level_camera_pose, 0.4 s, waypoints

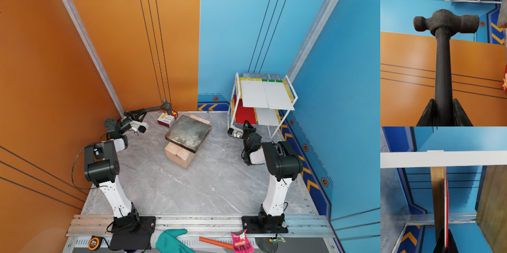R 329 716 615, 11 -6 99, -2 -100 -6, 2. L -264 609 609, 72 -15 68, 16 99 4, 21. Camera 879, -1 77 63, 100 1 0
R582679404511494599498400494002 L434652402572485568516599504021

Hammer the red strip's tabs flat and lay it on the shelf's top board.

R584673404510483598498401484000 L434652402572485568517599504000
